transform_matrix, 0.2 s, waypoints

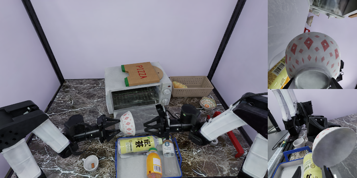R 199 -32 142, -1 100 -6, 96 -1 -29, 29. L 229 98 114, 31 -95 -9, 35 2 94, 52. Camera -159 22 684, 75 0 -66, -2 -100 -2
right matrix: 0.294 0.956 -0.009 0.199 0.061 -0.010 0.998 -0.032 0.954 -0.294 -0.062 0.142; gripper: 0.029
left matrix: 0.884 0.349 0.310 0.229 0.323 0.022 -0.946 0.098 -0.337 0.937 -0.093 0.114; gripper: 0.052

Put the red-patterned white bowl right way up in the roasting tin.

right matrix: 0.299 0.954 -0.031 0.197 0.067 0.011 0.998 -0.030 0.952 -0.300 -0.061 0.142
left matrix: 0.901 0.309 0.305 0.228 0.303 0.058 -0.951 0.099 -0.312 0.949 -0.042 0.127; gripper: 0.011
